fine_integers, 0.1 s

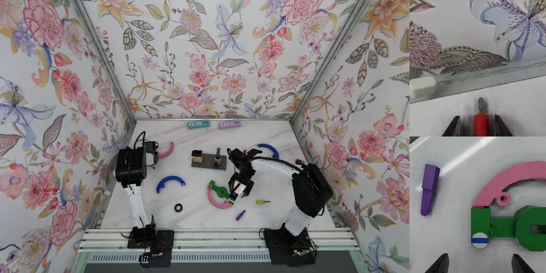R 190 -95 62, -28 19 -94, 57 82 0, 58. L 405 506 14, 19 89 -41, 98 -22 -1, 30. Camera -128 70 892, 63 -1 -77, -1 -100 0
19033,-9525,6240,-8335,-26812,-1492,5827,40453,50590,1355,-17069,-13628,-10939,3009

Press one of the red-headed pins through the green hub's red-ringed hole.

19020,-9516,6225,-8344,-26819,-1518,5906,40794,50550,1181,-17249,-13708,-11059,2916
